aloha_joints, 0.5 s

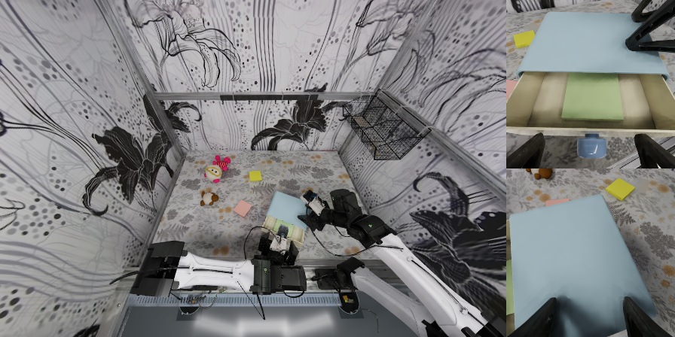R joints 22 49 42 -40 -19 -18, 217 -159 180, 48 54 -69, 75 -66 0, 66. L joints -92 90 58 -30 -50 -58, 116 -46 150, 77 -33 -55, -38 -92 1, 90. Camera -55 59 799, 64 0 -77, -1 -100 0
[-1.613, 1.570, 1.013, -0.522, -0.872, -1.004, 0.99, 0.390, 0.864, 0.738, -0.703, -0.331, -0.322, 0.72]

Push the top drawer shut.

[-1.441, 1.645, 1.039, -0.294, -0.774, -0.739, 1.00, 0.399, 0.879, 0.698, -0.737, -0.315, -0.337, 0.73]
